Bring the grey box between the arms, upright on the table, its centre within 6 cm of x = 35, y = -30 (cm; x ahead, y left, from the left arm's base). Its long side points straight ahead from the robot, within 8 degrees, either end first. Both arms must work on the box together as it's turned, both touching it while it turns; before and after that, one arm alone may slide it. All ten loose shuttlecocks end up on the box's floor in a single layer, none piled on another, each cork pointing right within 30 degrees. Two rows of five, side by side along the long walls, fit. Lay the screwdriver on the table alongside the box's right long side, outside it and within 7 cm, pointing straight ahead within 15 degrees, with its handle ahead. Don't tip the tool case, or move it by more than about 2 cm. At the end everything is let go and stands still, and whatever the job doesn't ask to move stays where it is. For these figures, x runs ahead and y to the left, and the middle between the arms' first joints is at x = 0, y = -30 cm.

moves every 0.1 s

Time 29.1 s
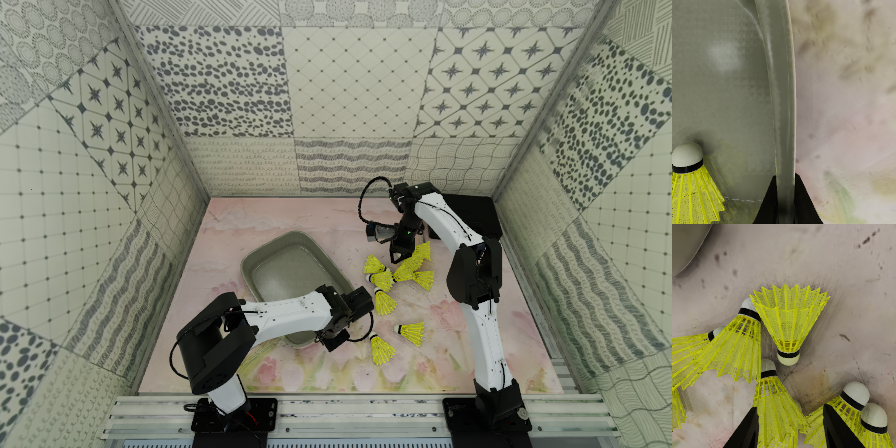C550 R548701382482597485520518596045 L495711326488597519558523422009

L497497479497497501500
L497497479497498501500
L496497480496498501500
L495497483496498500500
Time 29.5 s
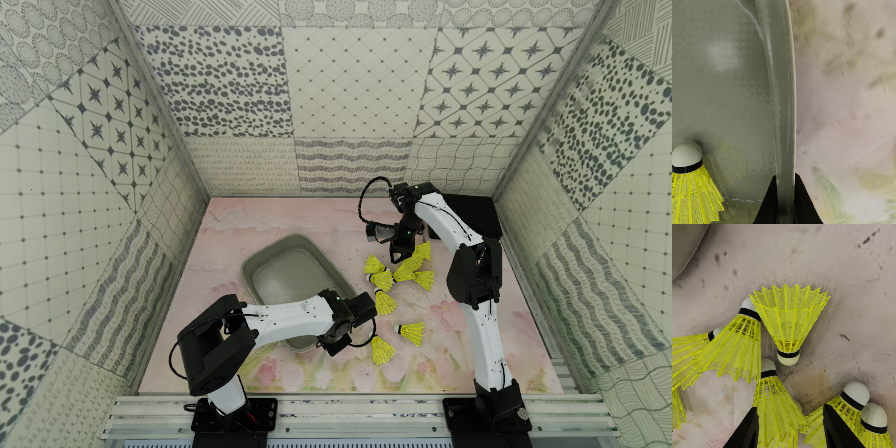C550 R548701382482597485520518596045 L496711323488597519558523422009

L495497485497498501500
L494497487497498501500
L494497487497498501500
L494497488497498501500
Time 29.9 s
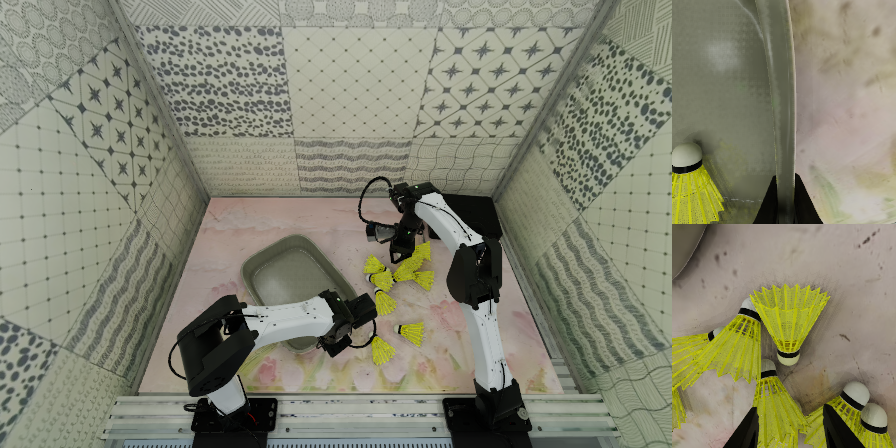C550 R548701382482597485520518596045 L496711322488597519558523422009

L494497488497498501500
L494497490497498501500
L494497493497499501500
L495497495
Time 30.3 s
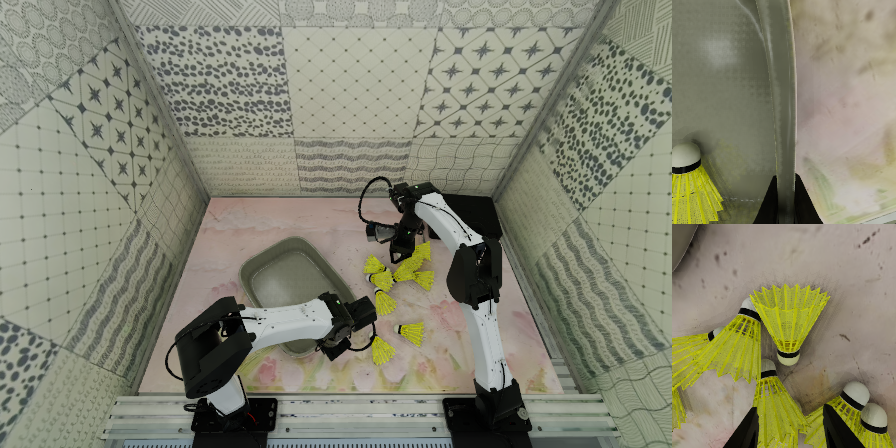C550 R548701382482597485520518596045 L495710320487598517559521422009

L497497498
L498498500
hold
hold
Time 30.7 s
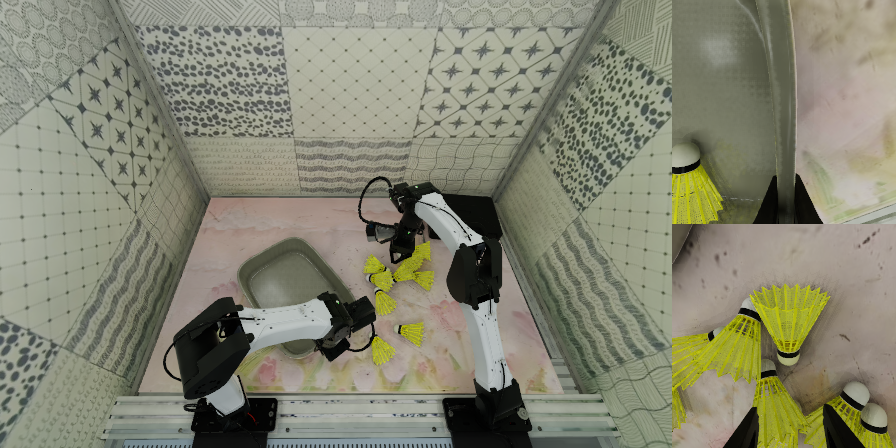C550 R548701382482597485520518596045 L495710319486598516559521422009

hold
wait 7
L501499500500500499524
L502499500500500499524
L503499502501500499515
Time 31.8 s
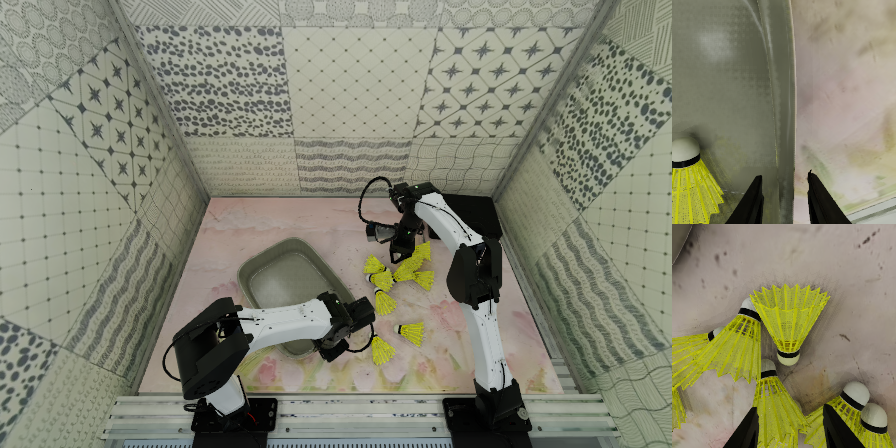C550 R548701382482597485520518596045 L494710318485598514559520422031

L505500503
L505500504
L505500504
L505485503
L505471501
L502469500
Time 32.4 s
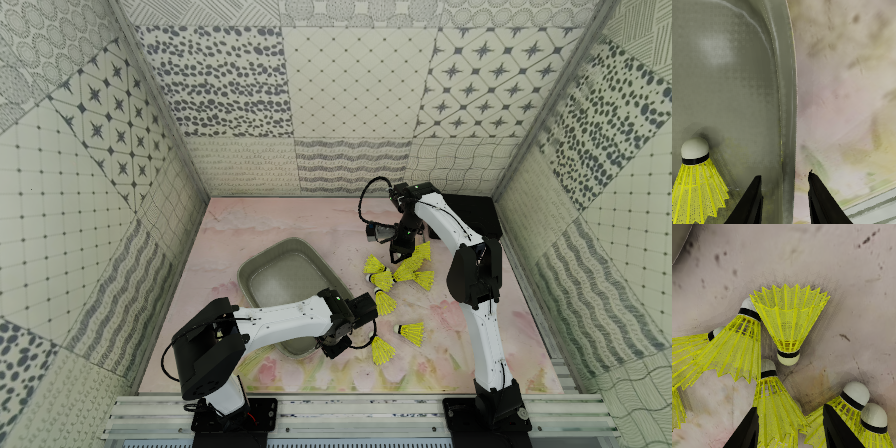C550 R548701382482597485520518596045 L496705320489598516560520422032

L489467499501498500500
L476469497499496502500
L469467498498495503500
L462476503498492502500
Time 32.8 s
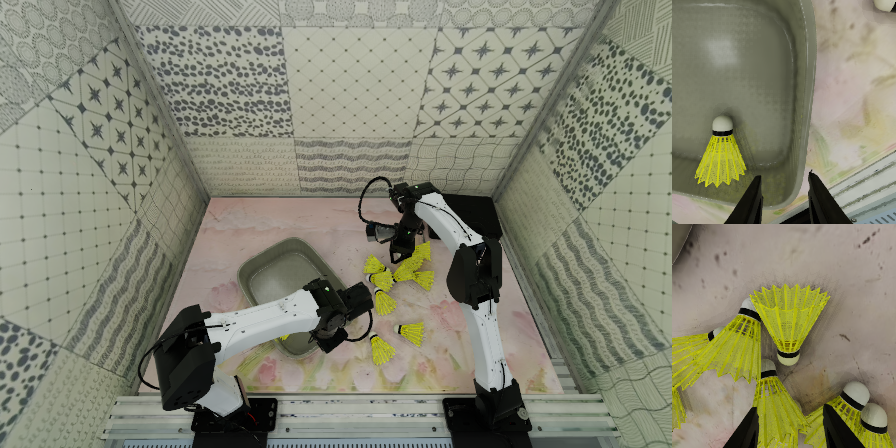C550 R548701382482597485520518596045 L493694320491598517563519425032

L455488506498491502500
L450498506497491502500
L461505501497495503500
L463507501496497502500
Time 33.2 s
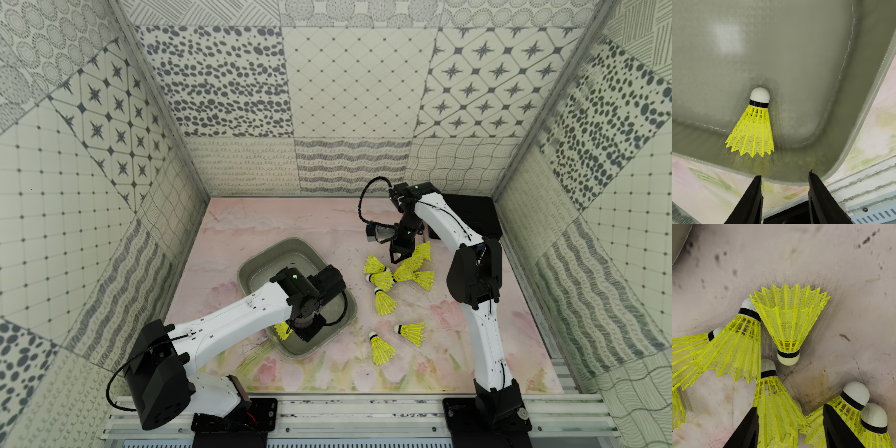C550 R548701382482597485520518596045 L480690324490598517573519434032

L463509502497497501500
L456509505497494500500
L468507504498497500500
R499504499503502504495 L470507505498498499500
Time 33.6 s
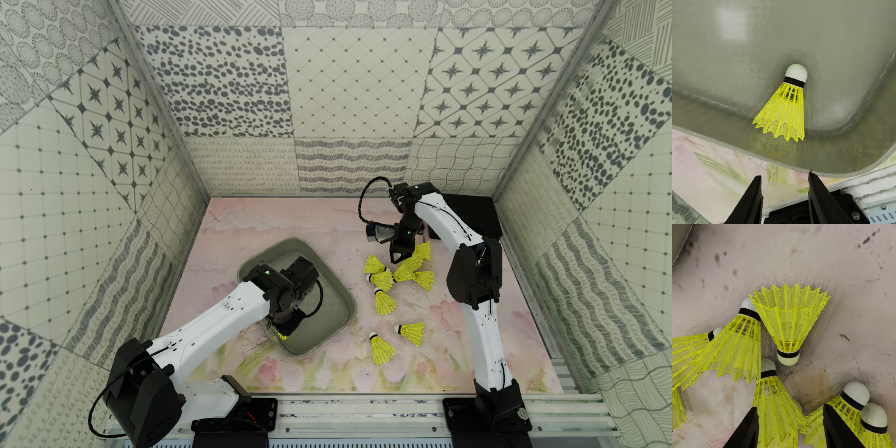C550 R548701382482597485520518596044 L467691326489598515579518441032

R497508498505503507495 L468509506497498499500
R495509497508504510492 L460510507497495499500
R492495505511504511492 L470507505
R488495511514504513493 L472507505498499498506
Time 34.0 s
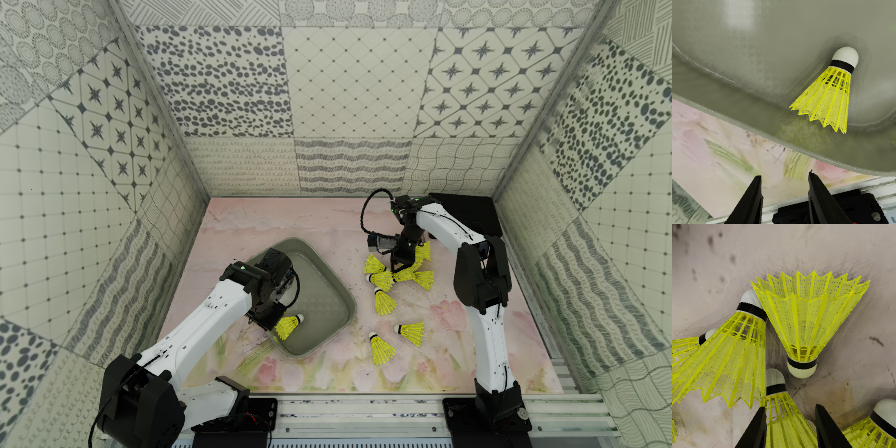C550 R549709378479597486521518596033 L455692329488599512584516449033

R486503511513504513500 L470508507498499498506
R486515505511504513500 L462509509498496497500
R487510507509503511500 L472508506
R489505509509503509500 L474508506499500498500
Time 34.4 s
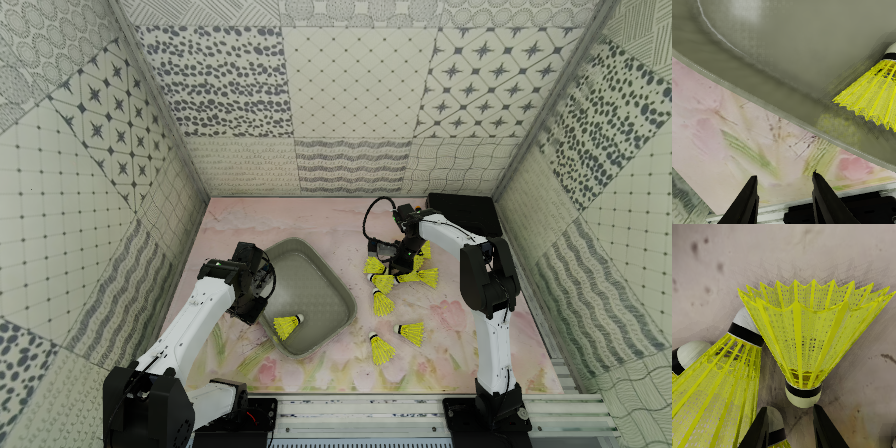C550 R547716377472596492522515596032 L443692332489599511589515457037

R489500511508502507500 L471509508499499498500
R490502507506502506500 L463509510499496497500
R491498505505501505500 L472509508498498498500
R492499503503501505500 L474508510498499497500
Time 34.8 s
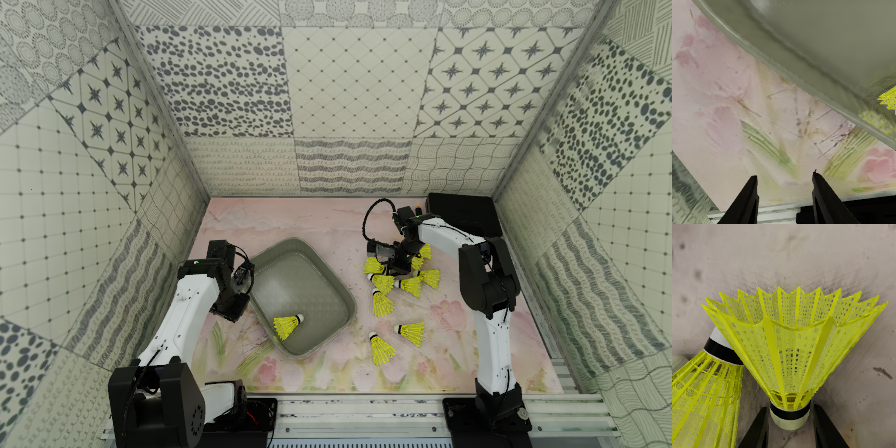C550 R546719379469595497523511597032 L432693333490599509593513465037

R493499502502501504500 L472506513499499497500
R494501500502501504500 L467504516501496497500
R494502498501501504500 L472504515501498497500
R495501497500501503500 L479504513501500497500
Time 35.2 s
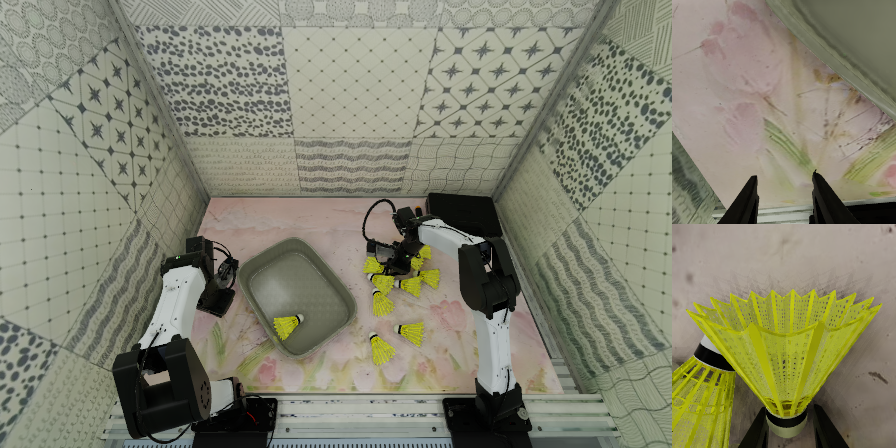C550 R545720380469595499524509597032 L422694336491599507595511471037

R495499497500501503500 L483504512501500497500
R495499496500500503500 L484504510
R495499496500500503500 L486504509501500498500
R495499496499500503500 L489504508
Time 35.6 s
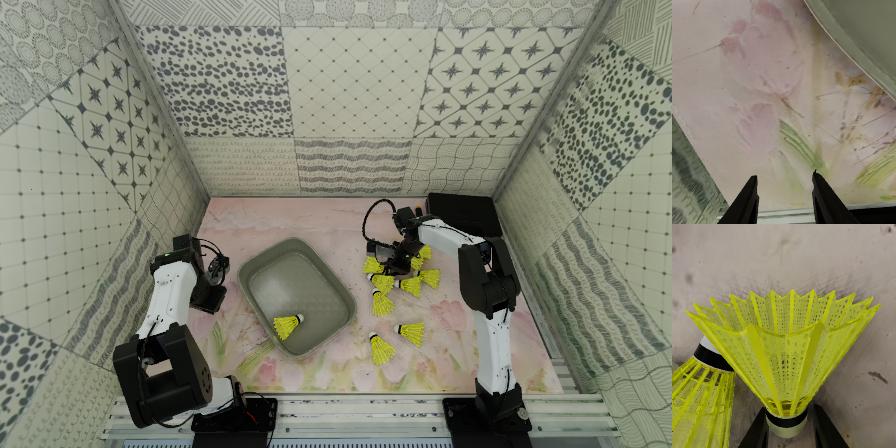C550 R545720380468595499524509597032 L417694338491599507596510474037

R495499496500500503500 L491504508500500498500
R495499496499500503500 L491504508
R496499497 L491504508500500498500
R497499498 L491504506
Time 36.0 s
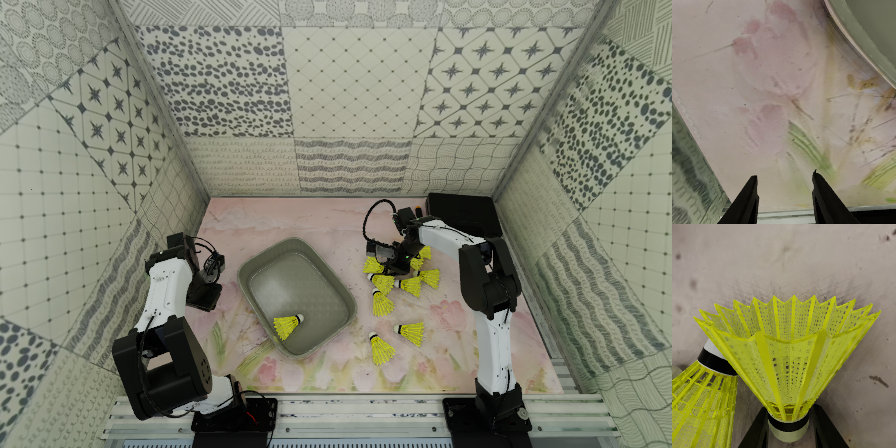C550 R544720380466594499524509597032 L414695339492599507597510476037

R498499498 L493504506
R499499499500500500495 L496504505
R500499500500500500495 L499504505
R501500500500500499492 L500504505
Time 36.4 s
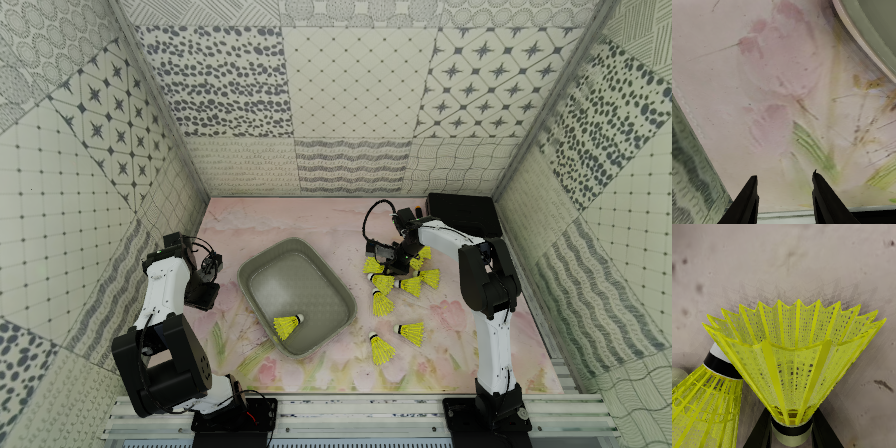C550 R544720379465594499524510597026 L412694339492599507597510477037

R501499500500500499492 L500504505
R501499500500500499492 L500504504
R502499500500500499492 L500503503
R501499500500500499495 L499502502
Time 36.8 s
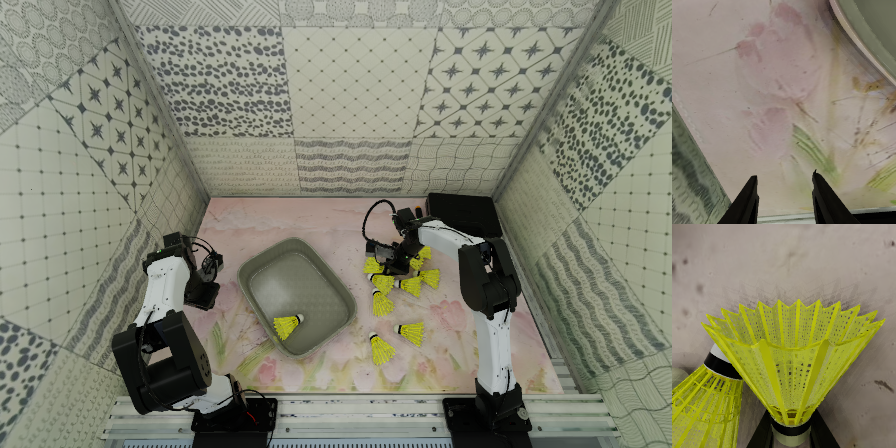C550 R544720379465594498524510597024 L412695340493600507597509475037

R501499500500500499495
R501499500500500499506
R501499500
R502499501
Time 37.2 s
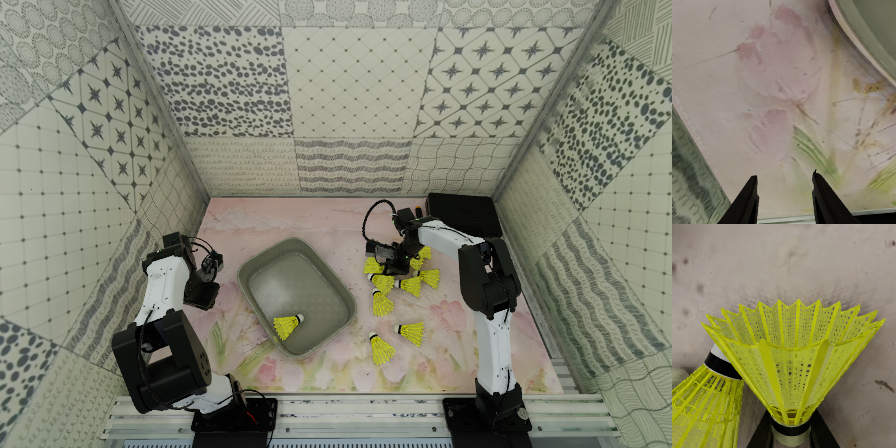C550 R544720379465594498524510597024 L412696340493600507596508475037

hold
hold
R501500502
R500500503
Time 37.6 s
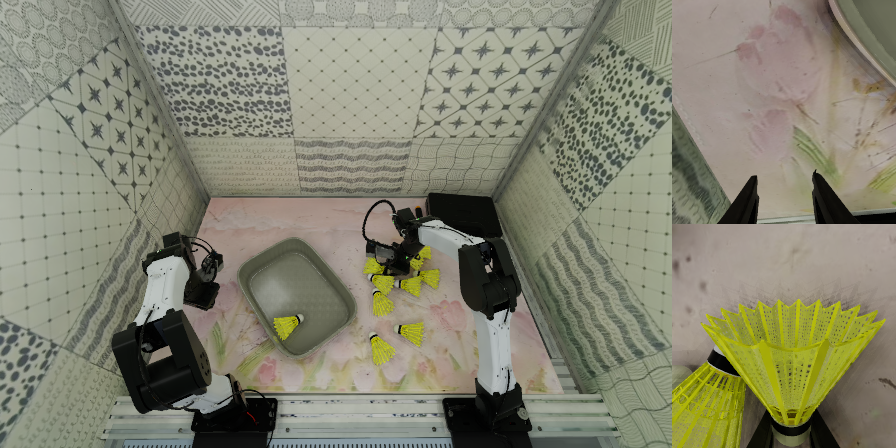C550 R544720379466594497524511597024 L412696340493600507596508475037

R500500503
R500500503
R500500502
R500500502
R500500502
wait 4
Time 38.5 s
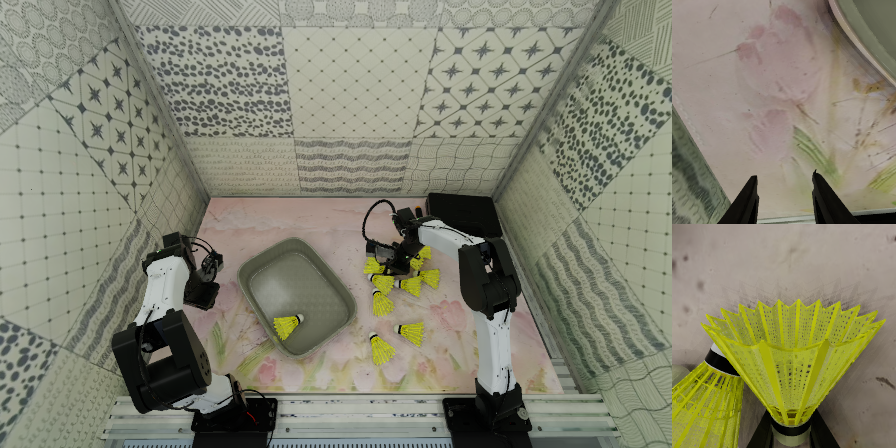C550 R544720379466594498524511597024 L412696340493600507596508475037

hold
hold
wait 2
R500484500
R500469499
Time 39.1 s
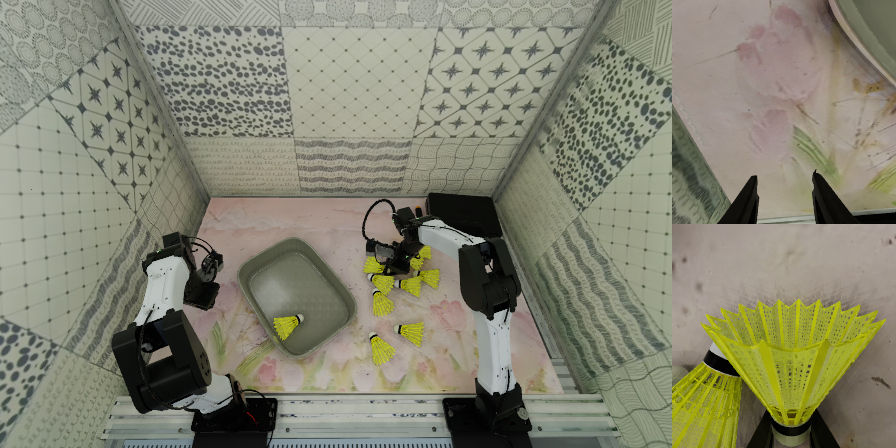C550 R544718380466594499524510597024 L412696340493600507596508475037

R499446498
R499430495
R483428486502494501500
R467435477504489501500
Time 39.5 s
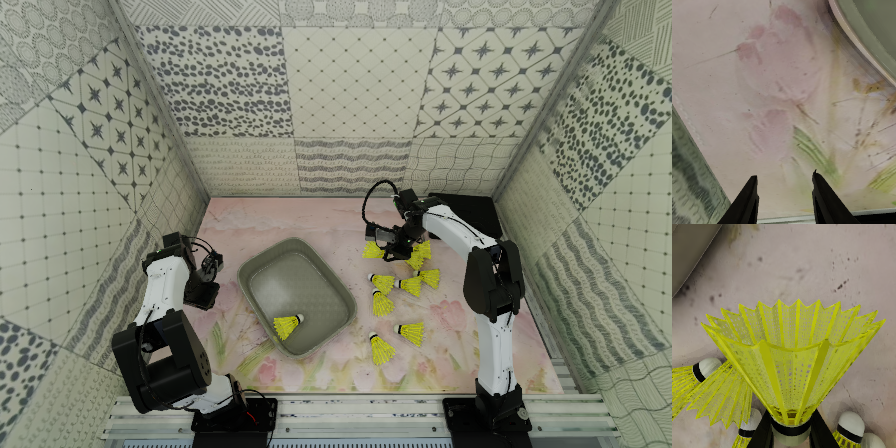C550 R541700382465593503522505598024 L412696340493600507596508475037

R457462469503486501500
R456483469503485500500
R461496475504486500500
R475497485504490500500
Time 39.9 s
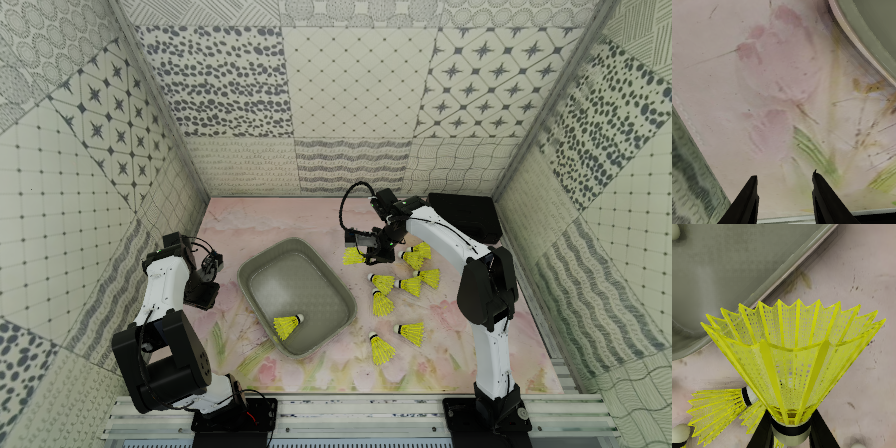C550 R525694374464593500506502600024 L412696340493600507596508475037

R474498488505490500500
R470498489507489501500
R462499488508487501500
R467499490507489501500
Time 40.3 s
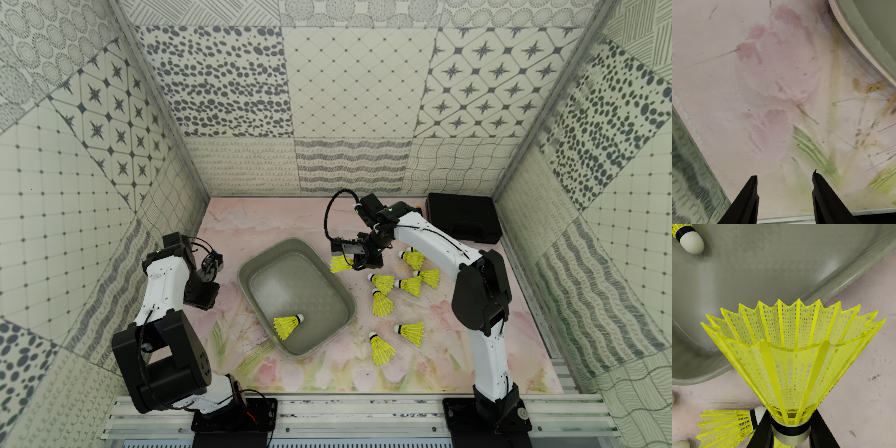C550 R515693369463593501494497600024 L412696340493600507596508475037

R466500492507489501500
R465503494507489501500
R460507492508488501500
R467509492506489500500
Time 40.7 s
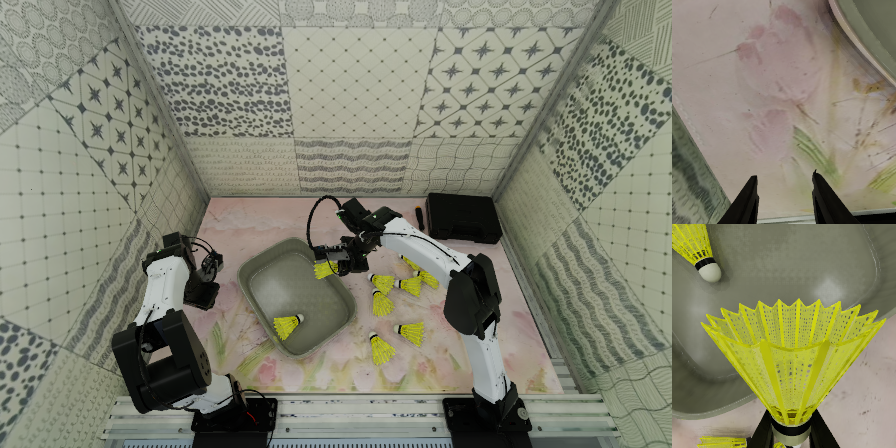C550 R504692365461592503483490598024 L412696340493600507596508475037

R466508491506489500500
R465506494507489500500
R460506493509488501500
R467507492507489500500
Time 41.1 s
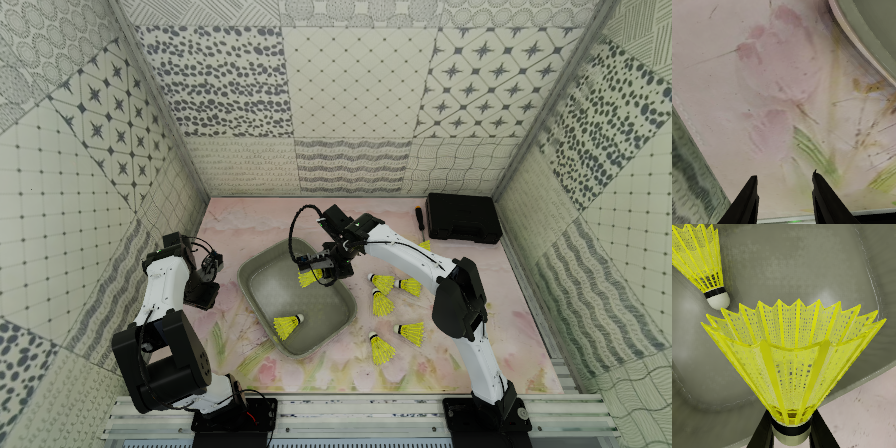C550 R492693362460591505472483594024 L412696340493600507596508475037

R466508491507489500500
R465509493507489500500
R460509492508487500500
R468510491506489499500
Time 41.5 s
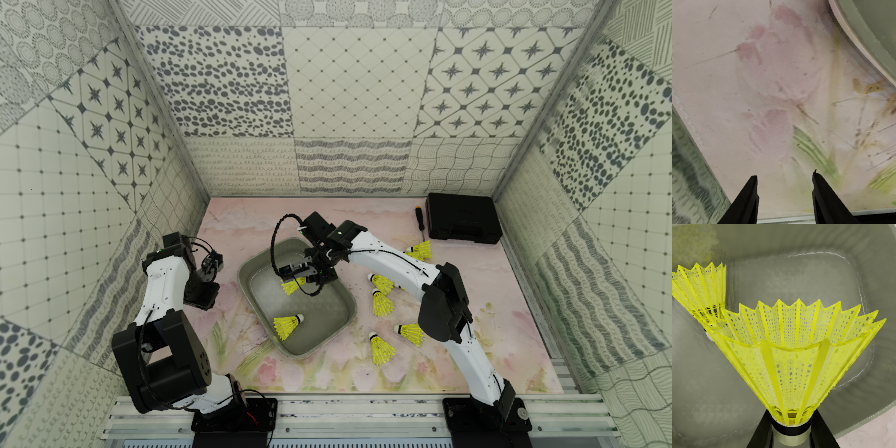C550 R480693359457590507461475589024 L412696340493600507596508475037

R472519490505490498500
R476529491504491496500
R475534493504491496500
R480539495503493497500
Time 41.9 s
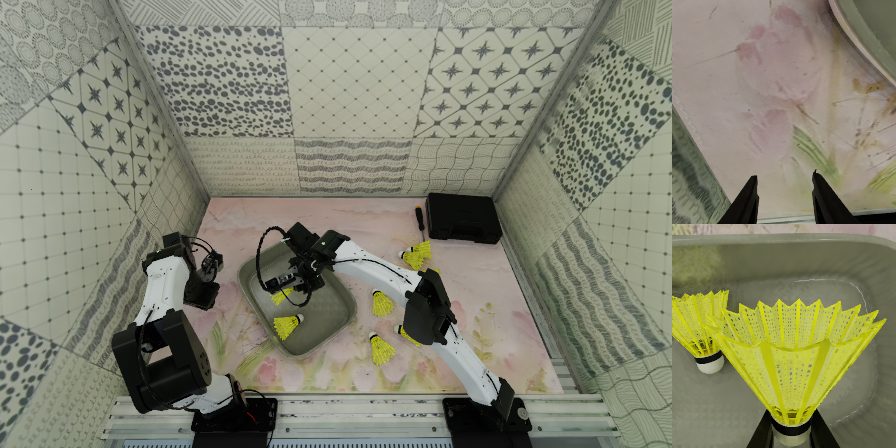C550 R472700355459591506453473584024 L412696340493600507596508475037

R488538497502495497500
R494527501502497498500
R497527503
R499530501
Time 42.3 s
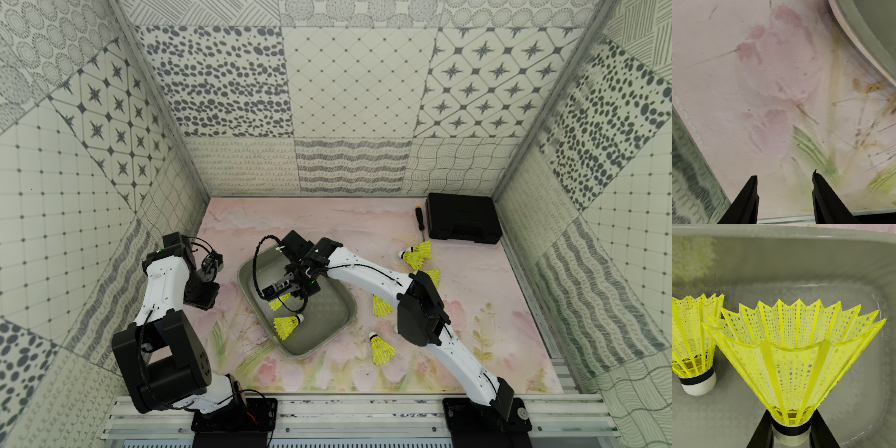C550 R469706355459591507451472582024 L412696340493600507596508475037

R500532500499499497500
R500527500
R499523500
R499519500
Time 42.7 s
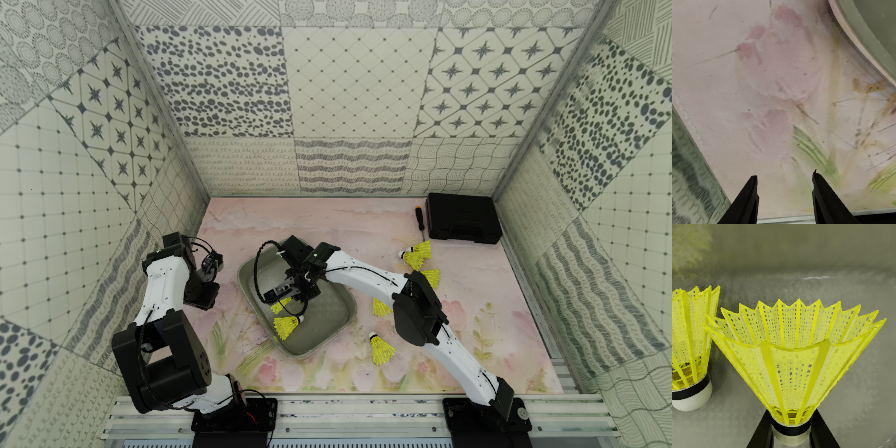C550 R470711355460592506450473582024 L412696340493600507596508475037

R500520500
R501522499
R501522499
R501521499499499498500
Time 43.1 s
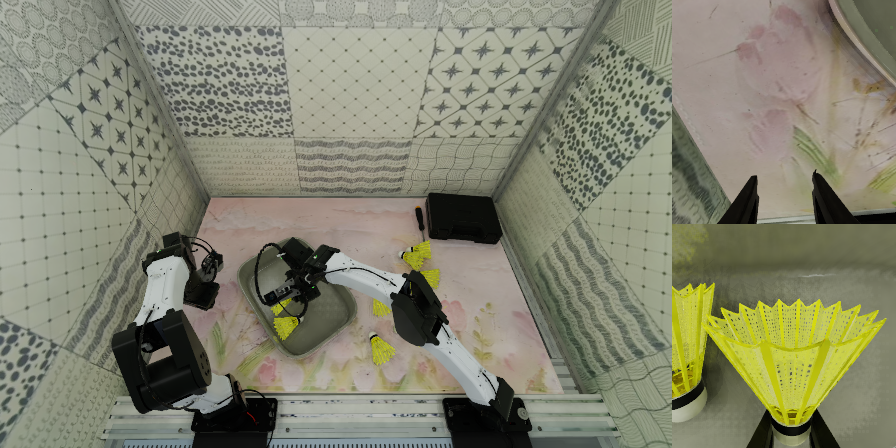C550 R469713355460591506450473582024 L412696340493600507596508475037

R501519499
R501518499499499497500
R502516499
R501514499
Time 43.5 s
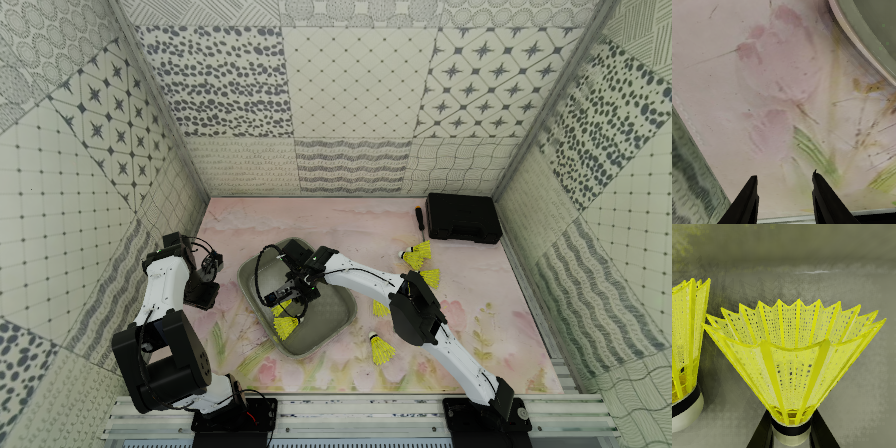C550 R469715355461592506450474582024 L412696340493600507596508475037

R501511499
R501509499
R501508499
R500506499
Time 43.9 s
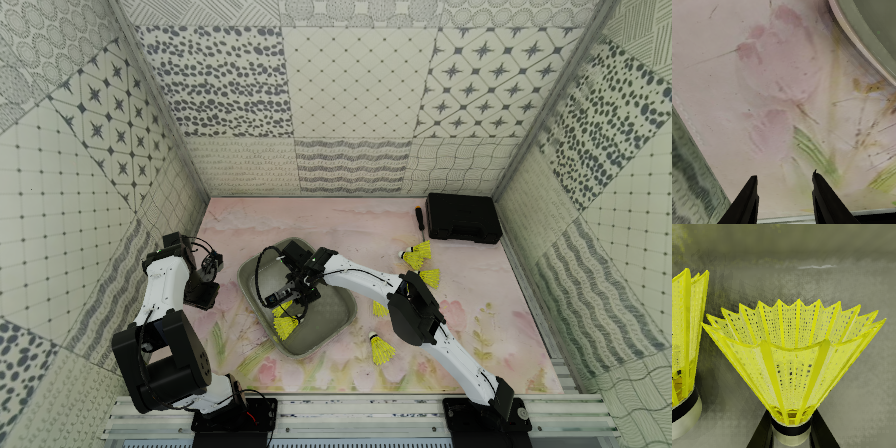C550 R470717355462592505449475582024 L412696340493600507596508475037

R500503500
hold
hold
hold
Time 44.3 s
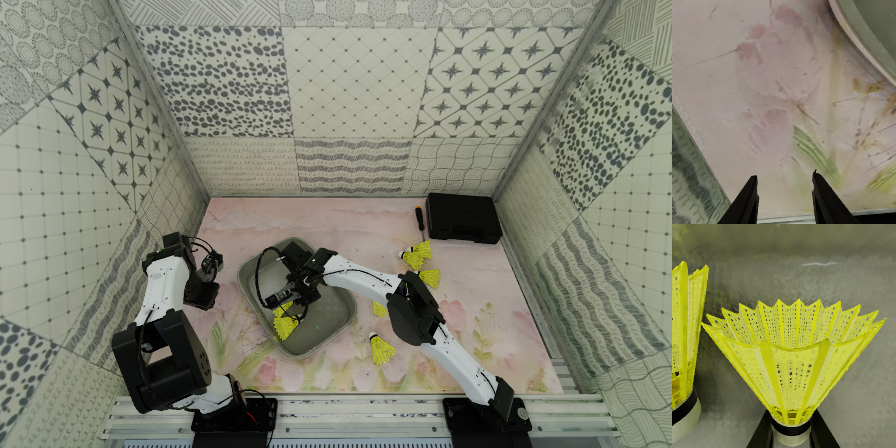C550 R470718355463593505449475582024 L412696340493600507596508475037

R499499500500500501514
R499499500500500501513
R499499500500500501508
hold
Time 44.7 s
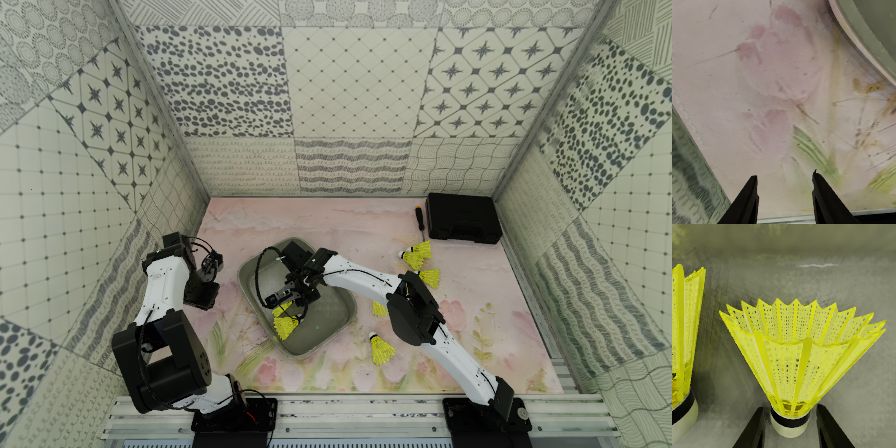C550 R470718355462592505449474582036 L412696340493600507596508475037

hold
hold
R503483498
R506466498500500501500
R511443497501501502500
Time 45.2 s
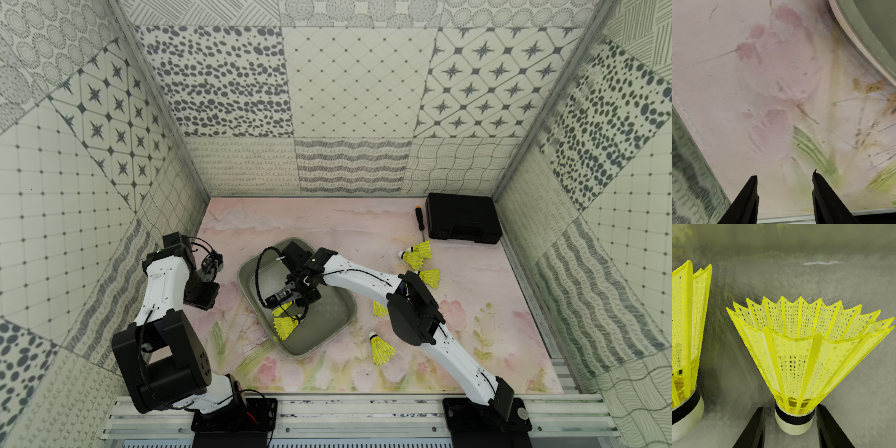C550 R471717354464593504448476582036 L412696340493600507596508475037

R513420497502502504500
R509424500503502505500
R519434498501506503500
R532455493497510499500
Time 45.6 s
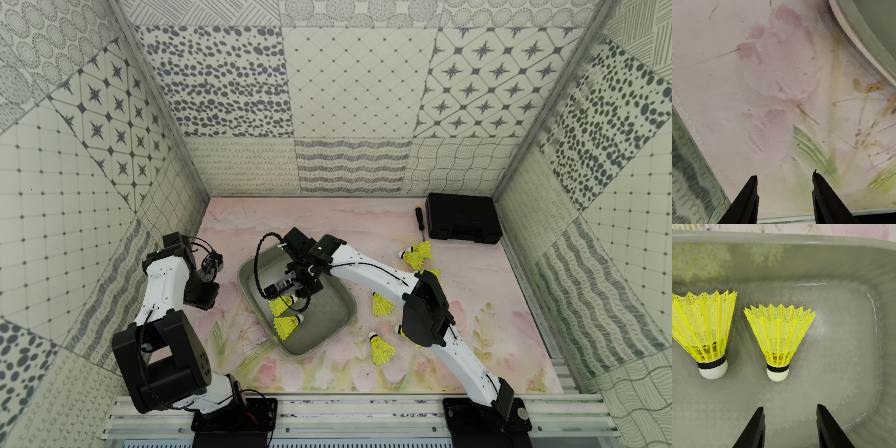C550 R473700353460592507450472582036 L412696340493600507596508475037

R543470488493513494500
R548479487492516492500
R549483489493518492500
R547487490494518493500
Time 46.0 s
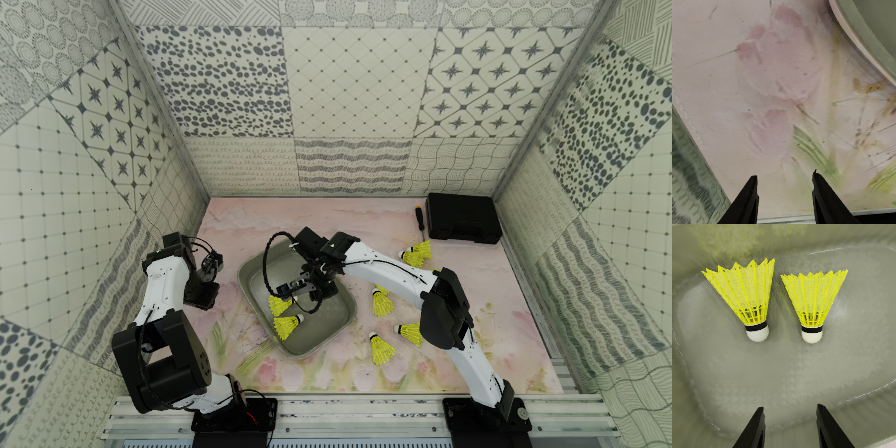C550 R486697348469595503459484590036 L412696340493600507596508475037

R546488490495518493500
R546488490495519492500
R542488491496518493500
R544489491496519492500
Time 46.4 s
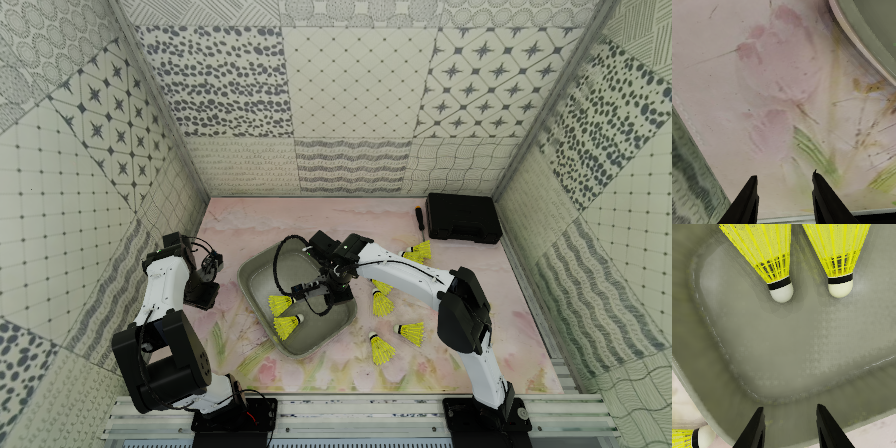C550 R498697345478598501472492596036 L412696340493600507596508475037

R547490489496519492500
R545491490496518492500
R546490489497519491500
R547491489498520491500
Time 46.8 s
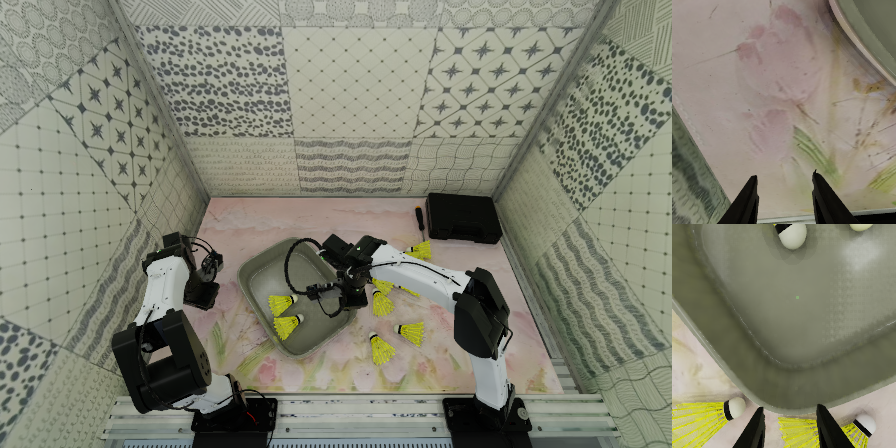C550 R510698341487599499487499599036 L412696340493600507596508475037

R545492488498518491500
R547492488498519490500
R548492488498519490500
R546493488498518490500
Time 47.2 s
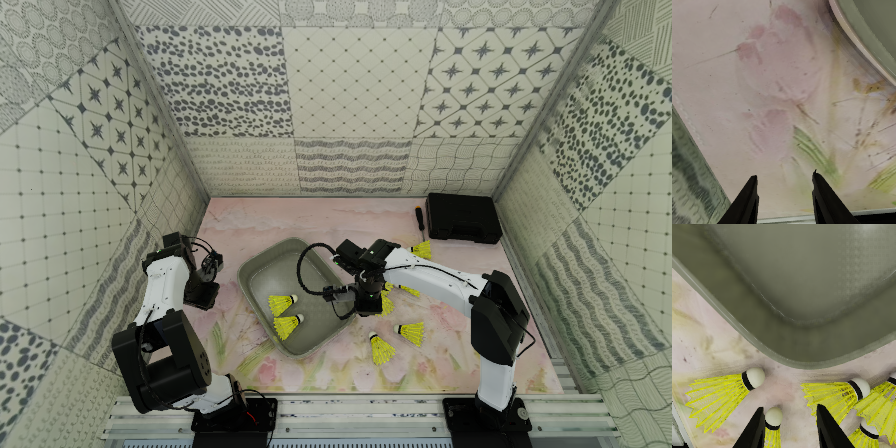C550 R523699337496600497503503600036 L412696340493600507596508475037

R548494487499519489500
R546495487500518490500
R545496487500517490500
R535495491500514492500
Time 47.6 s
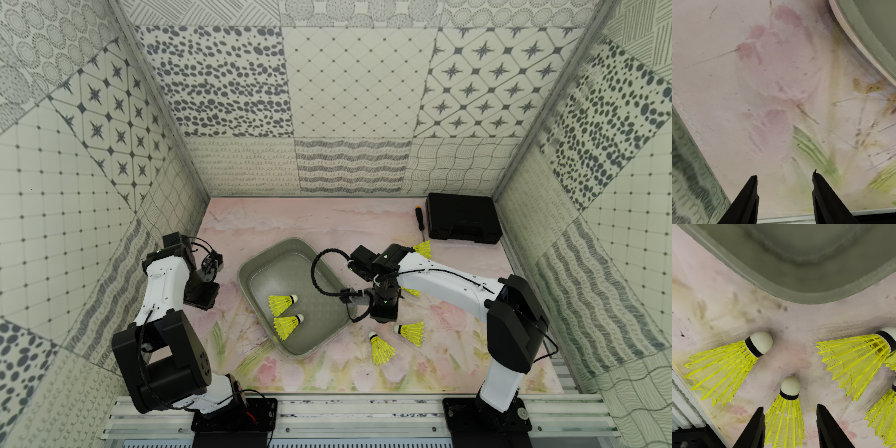C550 R535700333505600495519504598036 L412696340493600507596508475037

R529496493501512493505
R526498494501510494505
R526499493501509494500
R522497495502508496500
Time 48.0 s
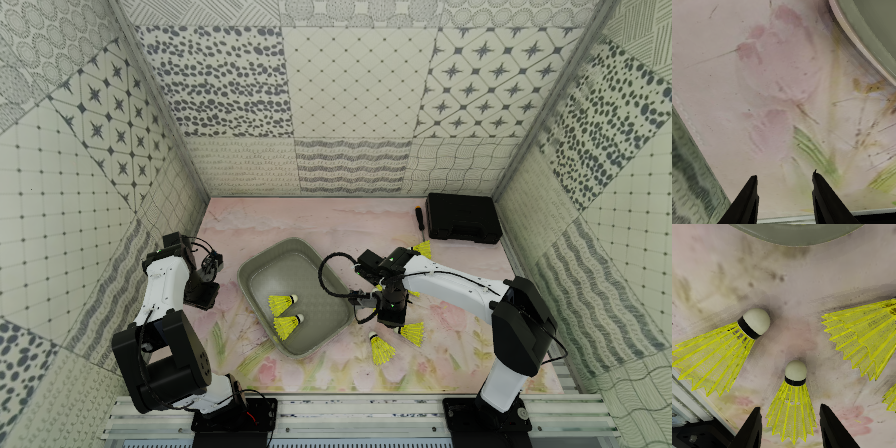C550 R541702331510599494527504596041 L412696340493600507596508475037

R518496497502507497500
R516495498502506497500
R515495499502506497500
R515496498502506497500
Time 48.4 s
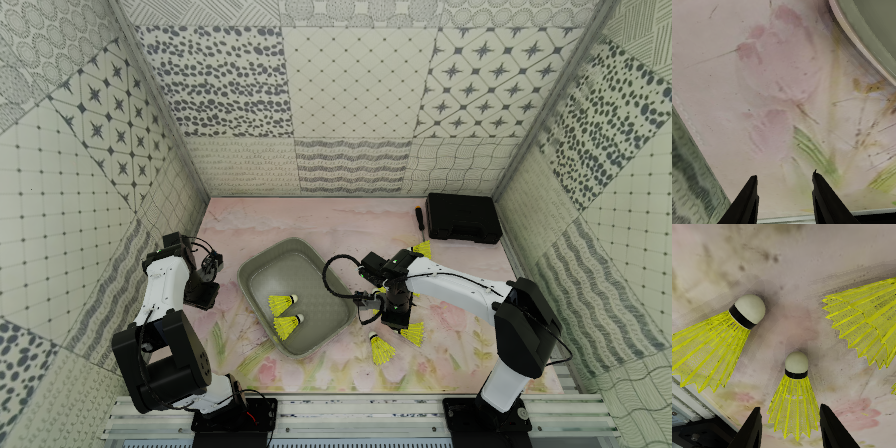C550 R544703330512599493531503595041 L412696340493600507596508475037

R516496498502506497500
R513495498502505498500
R510494500503504499500
R508493500503503499500
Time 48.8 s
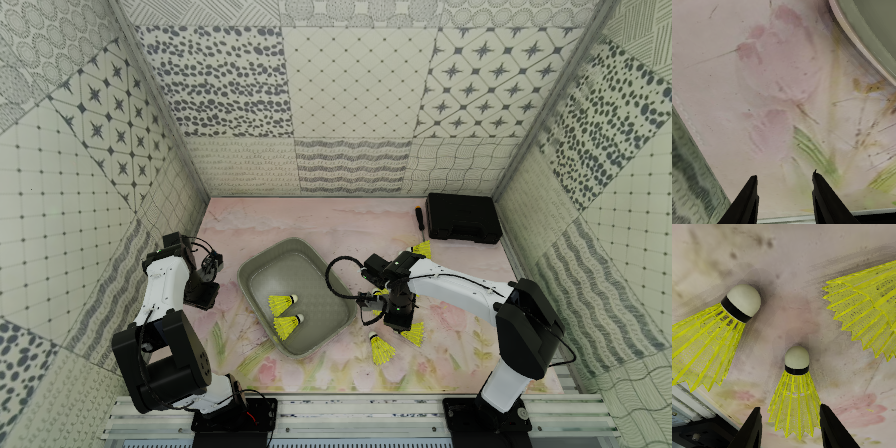C550 R546703330513599493533502594041 L412696340493600507596508475037

R507492500502502499500
R507492500502502499500
R507492500
R507493499
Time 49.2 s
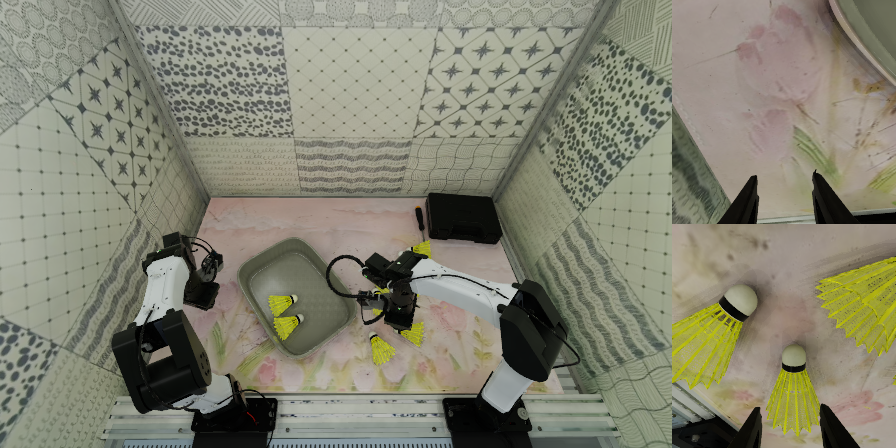C550 R546702330512599495534500594041 L412696340493600507596508475037

R506496498
R505499497
R503501498
R502501499
